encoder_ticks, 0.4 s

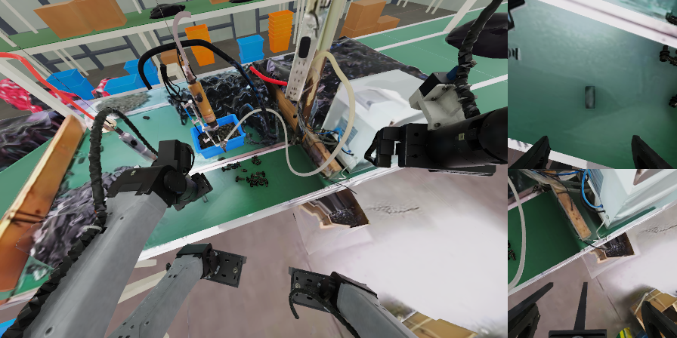R joints -12 76 98 -85 -5 -12, 270 -224 302, 46 -1 -89, 1 -100 2, 93. L joints 14 57 45 -59 -12 -30, 192 265 116, 26 27 -93, 72 -69 0, 74. Camera 56 1 550, 50 17 -85, 19 -98 -8
1911,2916,3162,1086,1993,1915,93,2204,2702,2558,1381,1915,1703,74

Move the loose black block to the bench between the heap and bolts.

done
